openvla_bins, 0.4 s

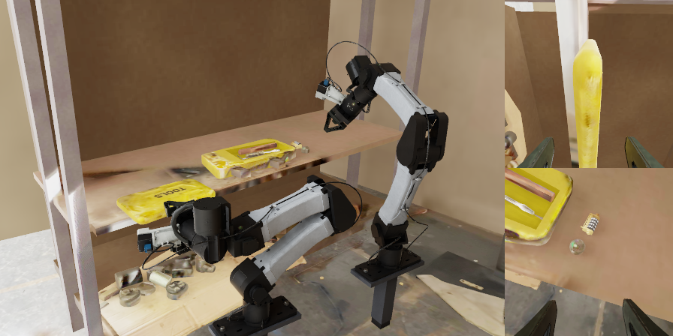R 247 -135 1381, -46 49 74, 55 -50 67, 59. L -192 112 1032, -62 -29 73, -1 -93 -38, 61. Camera 932, 0 -93 -37

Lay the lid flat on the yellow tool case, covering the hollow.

189 128 120 120 203 183 165 128 128 128 128 128 128 171
